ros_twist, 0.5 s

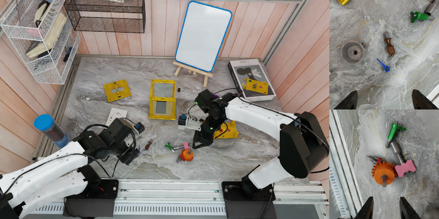R 167 -99 91, -24 36 -90, 91 -25 -34, 32. L 144 159 84, 32 -33 -89, -71 -70 0, 71. Camera -151 41 839, 54 -2 -84, 1 -100 2

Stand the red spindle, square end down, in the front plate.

right_twist: {linear: {x: 0.000, y: 0.000, z: 0.001}, angular: {x: 0.00, y: 0.01, z: 0.00}}
right_gripper: {position: 0.031}
left_twist: {linear: {x: 0.001, y: -0.001, z: 0.001}, angular: {x: 0.00, y: 0.00, z: 0.00}}
left_gripper: {position: 0.070}
